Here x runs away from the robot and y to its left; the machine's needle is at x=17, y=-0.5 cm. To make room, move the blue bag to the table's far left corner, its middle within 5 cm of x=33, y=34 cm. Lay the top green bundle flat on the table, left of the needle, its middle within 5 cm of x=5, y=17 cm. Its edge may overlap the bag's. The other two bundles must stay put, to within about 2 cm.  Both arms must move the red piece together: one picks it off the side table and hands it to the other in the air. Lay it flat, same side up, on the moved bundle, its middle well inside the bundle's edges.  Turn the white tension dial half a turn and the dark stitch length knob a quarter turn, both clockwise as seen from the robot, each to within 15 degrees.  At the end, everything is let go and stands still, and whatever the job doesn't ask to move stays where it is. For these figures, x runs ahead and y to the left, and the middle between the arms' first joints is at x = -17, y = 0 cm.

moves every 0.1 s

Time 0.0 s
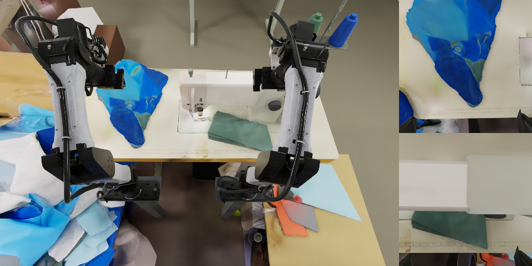C561 R559635374501589545600498502092 L428634375500590544600500500092

R498505496499495499460 L506514501498497499460
R496511491497490498460 L512528502496494499460
R494514487496485498469 L516536502495490498460
R494506490499487498487 L510521500497490499460
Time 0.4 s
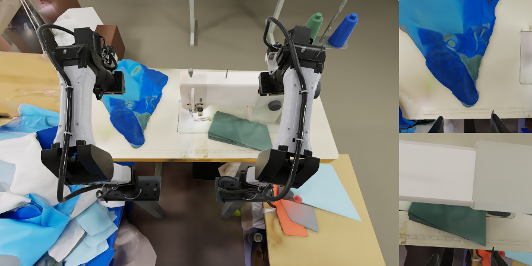C561 R558639372499592540599497511043 L432644376501593538600499502032

R494505489500486499494 L509520499498488499460
R493508487500485499500 L510523501499488500478
R492512485499483499500 L514533500497487499500
R493507489500487500500 L508521500499489499500
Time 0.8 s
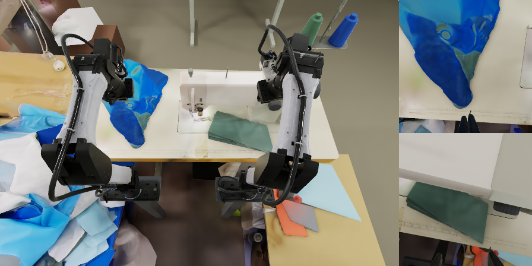C561 R557643369496593537597496523040 L436653376498594534600498509000

R493507489500486500500 L508521499499488500500
R492510487500485500500 L511525501500488500500
R490514484499482500500 L515533499498487500500
R492508489500486500500 L509522499499488500500
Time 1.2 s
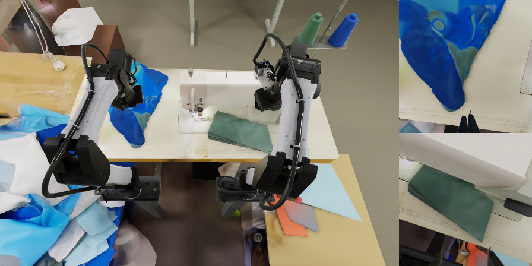C561 R555648364492594532592495538040 L441664375496595530598499518000

R492510489501486500500 L508522499499488500500
R491514487500485500500 L510528500499487500500
R490518485500483500500 L514537498497487500500
R492510492502487500500 L509526498498489500500
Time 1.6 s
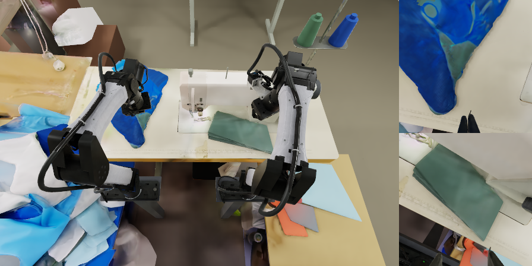C561 R553654359488596527586496551040 L445674375494596527596499527000

R492513493502486500500 L509526498498488501500
R490517493502485500500 L511528499500488501500
R488523489500482500500 L514537496498487501500
R490514493501486500500 L508526496498489501500
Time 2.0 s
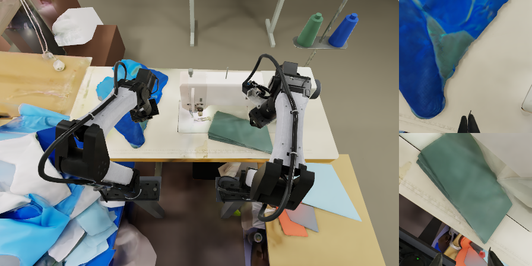C561 R552661356487597522579497561040 L450684373492597523594500535000

R490518496501485500500 L508526496499489501500
R488524498501484500500 L510528497501488501500
R486533494499482500500 L513537493499487501500
R489522496500486500500 L508526494499489501500
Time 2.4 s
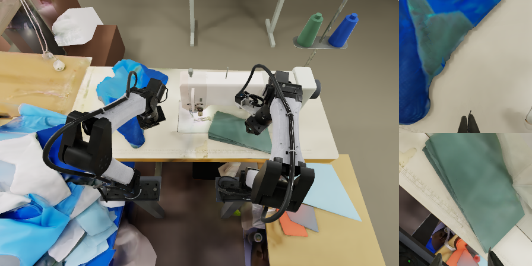C561 R549671354485597517569498572040 L454694371490597520591501542000

R490523498500487500500 L502512498500492501500
R490528502500486499500 L499501502502494501500
R489536501498485499500 L500500504502497501500
R491530500497487499500 L500500503502498501500
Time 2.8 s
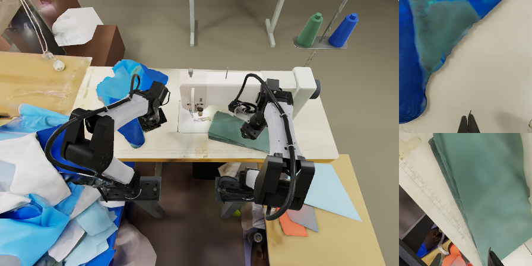C561 R546680354484598514559498581040 L454696371489597520589501546000

R493526500497489499500 L500500503
R494522503498490498500 L500500502
R494521503498491498500
R495519502498493499500
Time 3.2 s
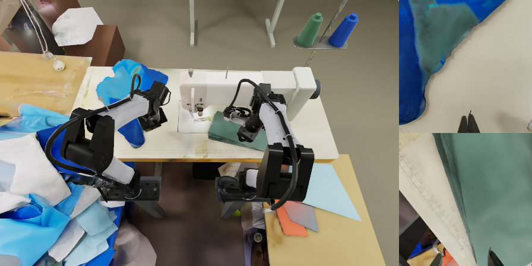C561 R545687355484598510552500585040 L454696371488597521588501547000

R496515501499494499500
R497512501499495499500
R497510502499495499500
R497510502499496499500
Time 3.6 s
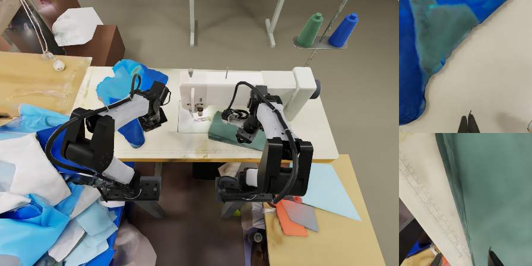C561 R544692355485599508548500588040 L454696371487597521588501547000

R497510501499496500500
R497510501499496500500
R497508501500496500500
R497505501500497500500
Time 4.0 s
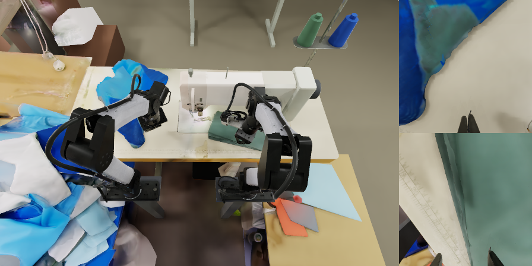C561 R544694356485599506546501589040 L454696371487597521588501547000

R498502500
R498501501
R498501501
R498501501
R498501501
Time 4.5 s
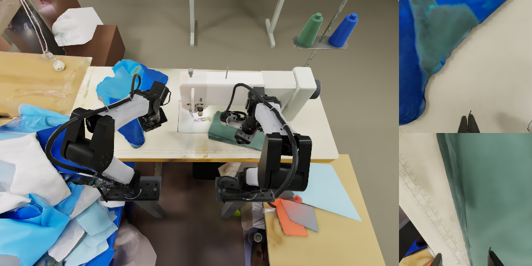C561 R544695356485599506545501589040 L454696371487597521588501547000

hold
hold
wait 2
R500502500 L498511498
R501505501 L496522495
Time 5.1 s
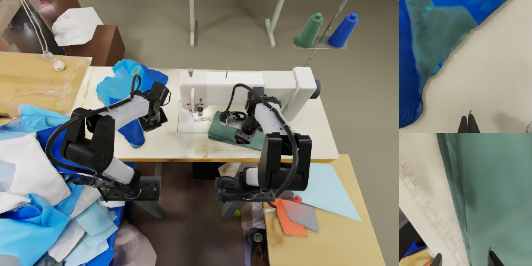C561 R543695356485599507544501590040 L454698372488597522588500547000

R501506501 L489526492498499500500
R502506500 L483523493
R502506500 L475513500
R502506501 L468506504
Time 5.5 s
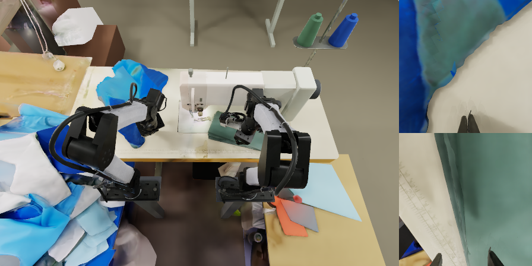C561 R543697356485599506544501590040 L450704370487597521587501549000

R503506501 L464502506
R503506501 L462500507499503500500
R503506501 L461499508500504500500
R503506500 L462498508500505500500
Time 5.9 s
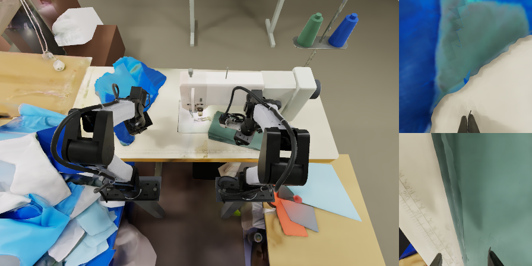C561 R543700357485599506543501590040 L436705372487597520586501552000

R503504500 L474498505500505500500
R504504500 L478498505500505500500
R504503501 L479498507501504500500
R504503500500501500500 L477498507501503500500
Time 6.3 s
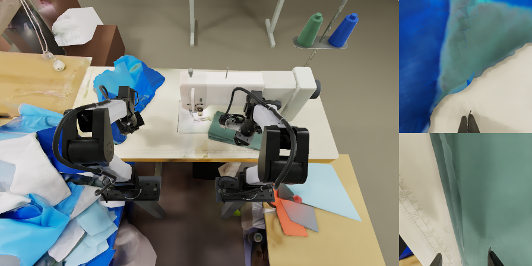C561 R543701357485599506542501591040 L428706373487597519587502550000

R504502500 L484497507501503500500
R504502500 L486495508501503499500
R504502501 L487494509502502499500
R504502501 L485494510
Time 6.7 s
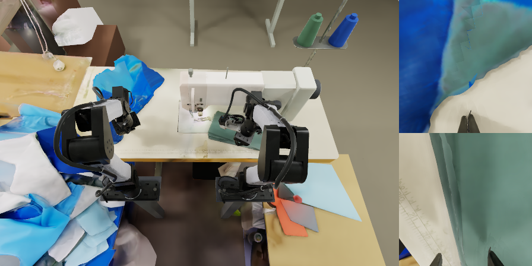C561 R544702357485599506541501591040 L425706372489598518587501549000

R504502500 L486494510
R504502500 L485494510
R504502500 L485494510
R504502501 L484494510
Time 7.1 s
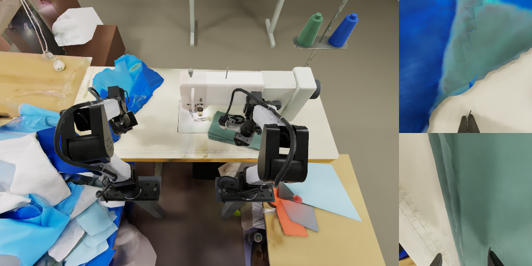C561 R544703357485599506541501591040 L422706373489598518588500548000

R504501500 L487494510
R504500500 L490494510
R504500500 L492494509
R504500500 L493494509
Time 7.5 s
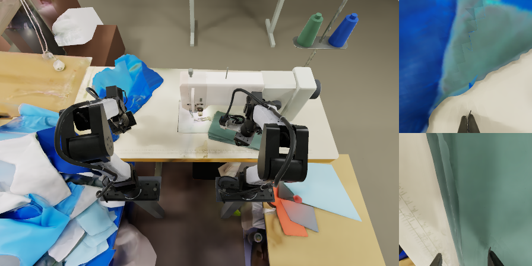C561 R544703357485599506542501591040 L421706373489598518588500548000

R503500500 L493494509
L493494509
L494494508
L496495507
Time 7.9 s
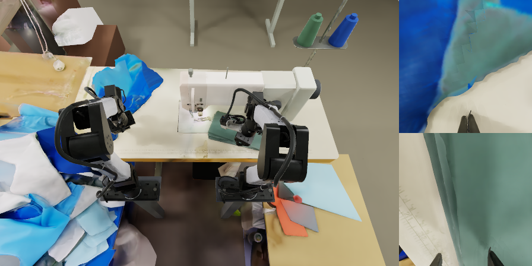C561 R545703357485599506543501590040 L420706374489598519588501548000

L498495505
L499497503
L500498502
L500498501
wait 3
R500502500
R500504500
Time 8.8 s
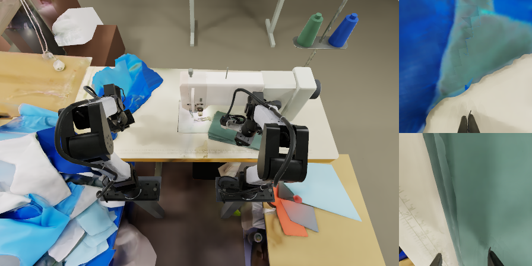C561 R545703357485599506543501590040 L419705375489597520588500548000

R500505500
R500505499
R500505500
R500506500
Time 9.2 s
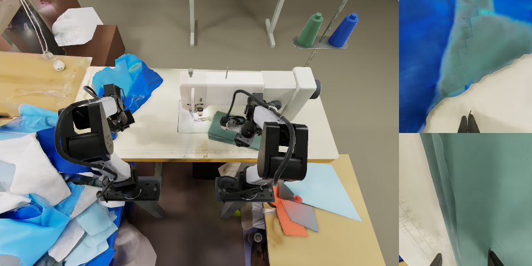C561 R545705357485599506543501590040 L419705375489597520588500548000

R499506500
R500500500
R500500500500500500500
hold
hold
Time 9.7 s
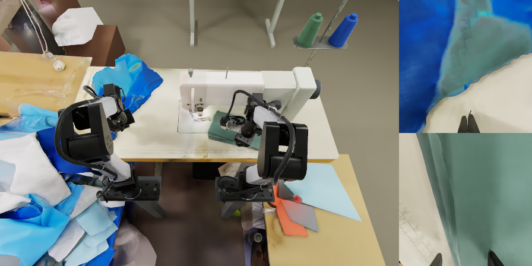C561 R545705358485599507543500590040 L419705375489597520588500548000

R500500500500500500460
R500500500500500500460
R500500499499500500484
R500500499499500500491
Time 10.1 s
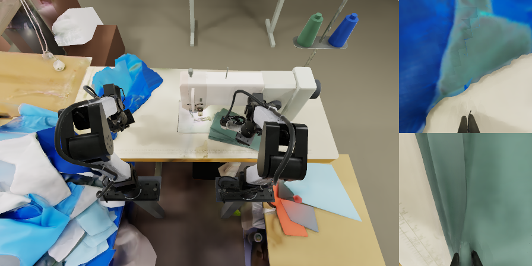C561 R545705358485599508543499590009 L419705375489597520588500548000

R500500499500500500491
R500500500500500500491
hold
hold
hold
hold
hold
R500501500
R500500500
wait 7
R495489495500498500491 L504483499
R489478489500497500491 L508466498
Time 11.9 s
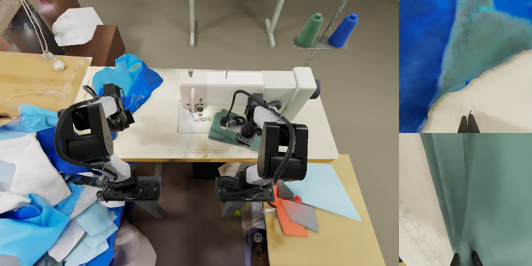C561 R544704355485599505542502591010 L420703374489598518588501548000

R485472490501495500491 L506453502503504500500
R483470499505493500491 L502451507506507500500
R483471504506493500491 L501458504505509500500
R479477505507490500491 L500461502504512499500
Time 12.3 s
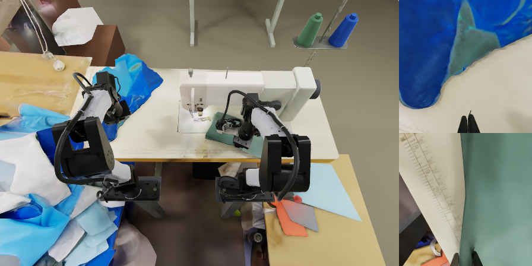C561 R540698350485599500535505594010 L420687375488596523590500544000

R474481505507488500491 L496460501504512499500
R472484504506486500491 L494460502505513499500
R470486504505486501491 L494459502506514499500
R468487505506485501491 L495459500506515499500
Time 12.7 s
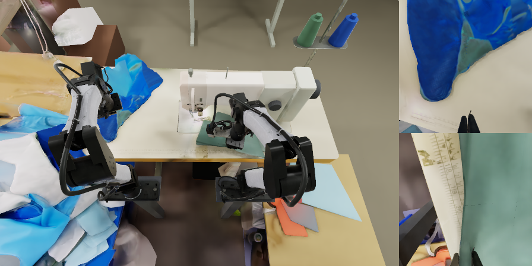C561 R531696347485599499518504598010 L416673374490595529593499536000

R467488504505485501491 L495460500506515499500
R463490504505487501491 L496459500506515499500
R459491505504490501491 L496459500506515500500
R458492506504492501491 L496460500507515500500
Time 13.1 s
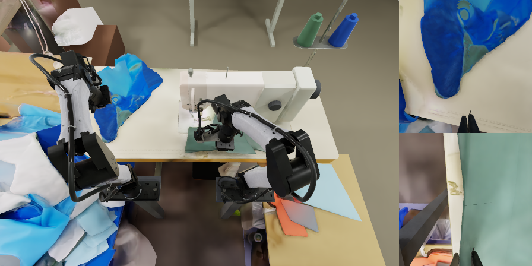C561 R522696345485599496502505600010 L413661373492594534596498527000

R455491510505496502491 L496459499507515500500
R453491511505499502491 L496459498507516500500
R453491510504501502491 L497459499508516500500
R452491510504503502491 L497461499508516501500
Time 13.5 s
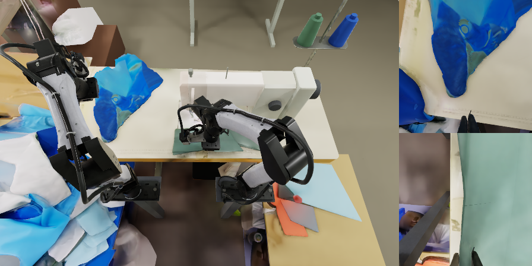C561 R507696345486599495494504600010 L410644371493590544599500516000

R451491510504503502491 L498462499508516501500
R451491510504504502491 L497464500508516500500
R450492510504504503491 L500479503505513499500
R449492509504504503491 L504493505503510498500
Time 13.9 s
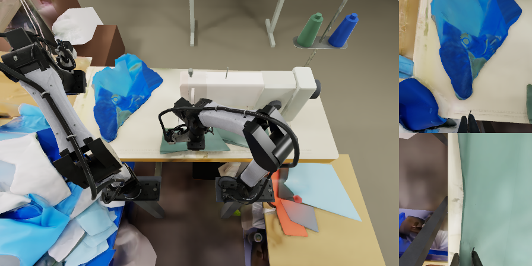C561 R495697345487599495495504600010 L407632370494586551600503507000

R450492509504503503491 L506503505500507497500
R449493508504503503491 L505504503499505496500
R447494508504503503491 L504505503499504496500
R448494508504503503491 L504504503499503497500
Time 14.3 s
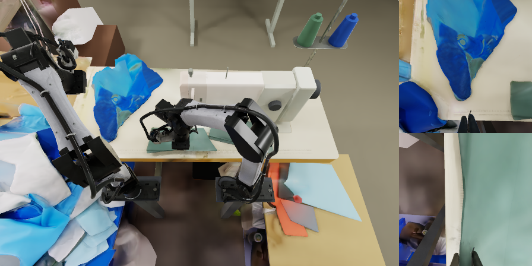C561 R481697346488599496495503600010 L408632370497586551600502503000

R449498507504503504491 L503503502500502497500
R449501507504502504491 L502502501
R461499506503502503491 L502502500
R464501505503502503491 L501502500
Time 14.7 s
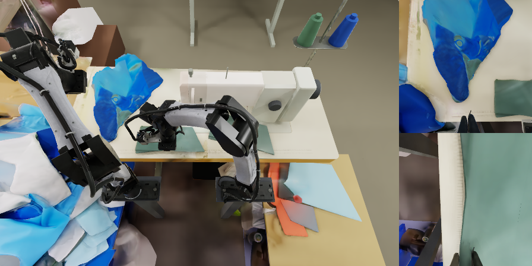C561 R469700346488599496496503600010 L409632371500586552600500501000

R465501505503502504491
R464503504504501504491
R472500503503501503491
R475498504503501503491
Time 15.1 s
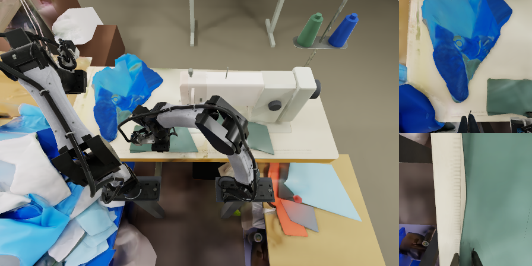C561 R462704346488599497497503600010 L409632371500586552600500501000

R476497505503501504491
R476498503503500503491
R477499502503500503491
R477498503504500503491
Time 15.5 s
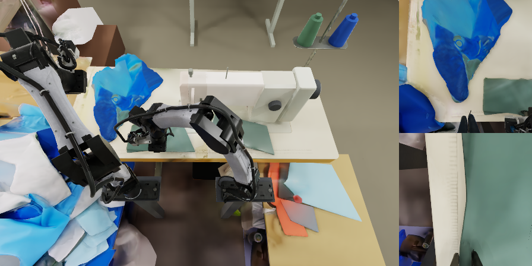C561 R458705347488599497498503600010 L409632371500586552600500501000

R479497503503500503491
R478497503503500504491
R478497503503500504491
R481497502503500504491
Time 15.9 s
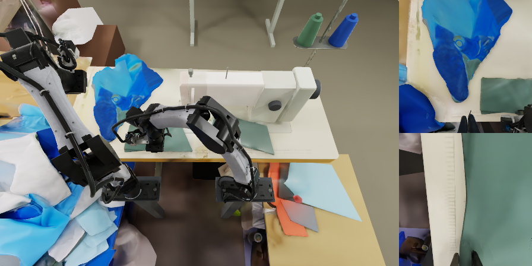C561 R456706347487599497498502600010 L409632371500586552600500501000

R484496501503500503491
R487496501503500503491
R487496501503500503491
R487496501503499502491
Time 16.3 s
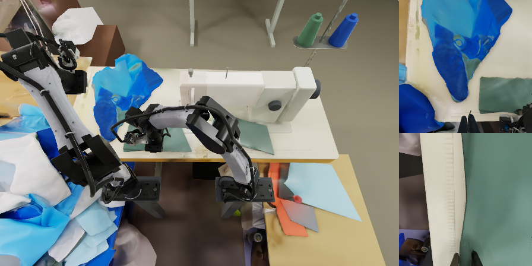C561 R455706347487599498498502600010 L409633371500586551600499501000

R488496501502499502491
R490496501
R494497501
R496497501
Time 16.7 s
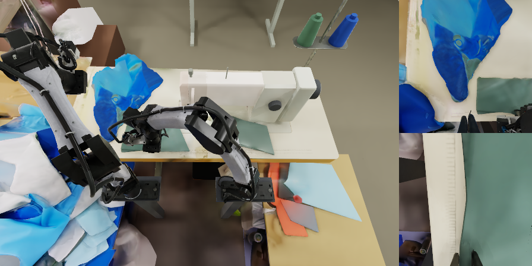C561 R453706347486599499497501600010 L409633371500586551600499501000

R497498501
R498499501
hold
hold
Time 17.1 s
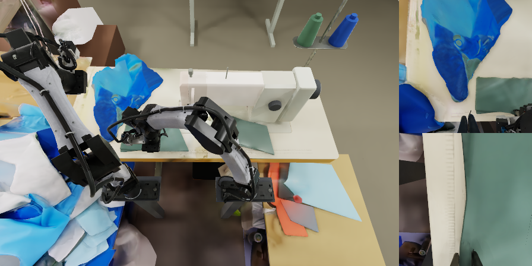C561 R452705347485599499497500600010 L409633371500586551600499501000

hold
hold
R500500500500500500540
R500500500500500500540
R501500500500500500528
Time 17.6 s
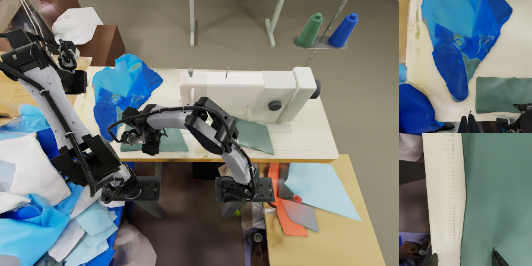C561 R452705347485599499497500600048 L409633371500586551600500501000

hold
hold
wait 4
R505481498500501500500
R509463495499502501500
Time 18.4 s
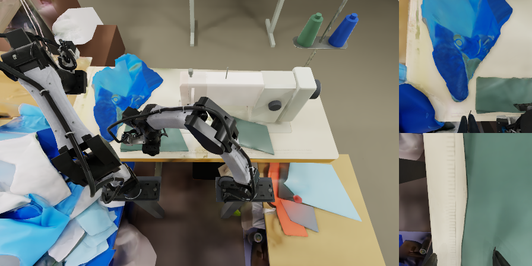C561 R452705347486599499497501600049 L409633371500586551600500501000

R520458495498504503500
R524456498498506508500
R534463496495507508500
R534480496494507504500
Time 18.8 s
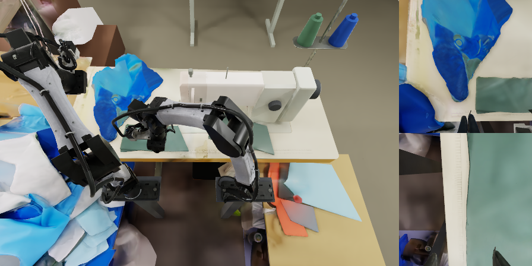C561 R460693346482598498502502600049 L409633371500586551600500501000

R536488493493507503500
R540489490492507503500
R545486491492509504500
R534486493494507504500
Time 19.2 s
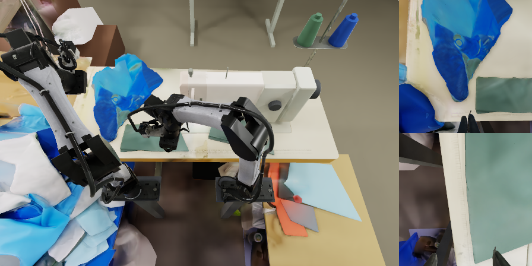C561 R472690346481598495510507599049 L409633371500586551600500501000

R534488491494507504500
R539492489493507503500
R547492489493509503500
R535492491494507503500
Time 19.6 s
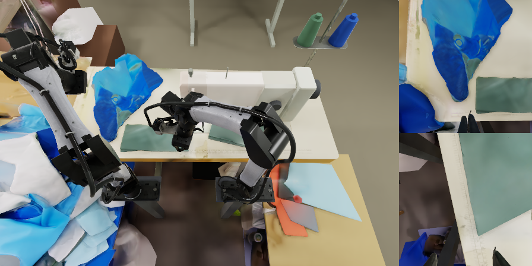C561 R484688345478597493519511598049 L409633371500586551600500501000

R534493490495507504500
R538496489494507503500
R546496488494509503500
R532496490496506504500
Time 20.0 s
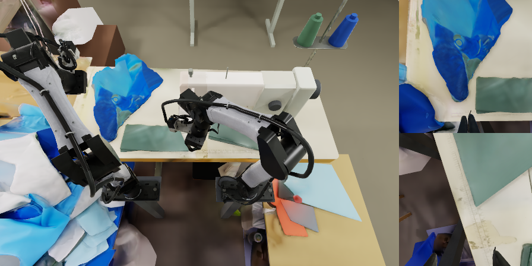C561 R496686344476597492529514595049 L409633371500586551600500501000

R532499490496507504500
R537501489496509503500
R545502488495512502500
R531501489497508503500
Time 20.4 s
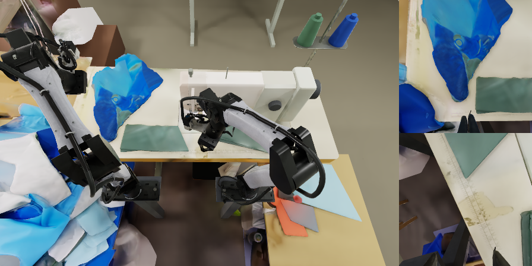C561 R508686343474596494541517590049 L409633371500586551600500501000

R530503490497509503500
R534505489496512503500
R536505488496513502500
R536505488497514502500
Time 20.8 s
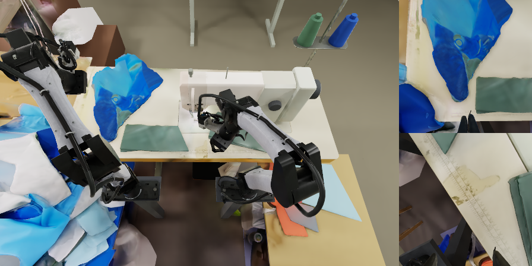C561 R520687343474596496555518582049 L409633371500586551600500501000

R537507489497516502500
R529507490497512502500
R528508489497513501500
R532509489497516501500
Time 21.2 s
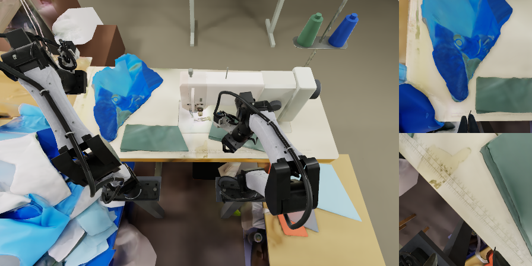C561 R531688343474596501570519569050 L409633371500586551600500501000

R538510488497520500500
R539510487497520499500
R538511486496520498500
R538512485496520498500
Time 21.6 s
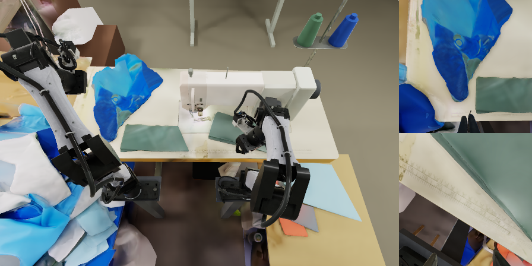C561 R545690342476597506587519547050 L409633371500586551600500501000

R538513484496520498500
R537513483495520498500
R536514482494520498500
R537515482495520498500
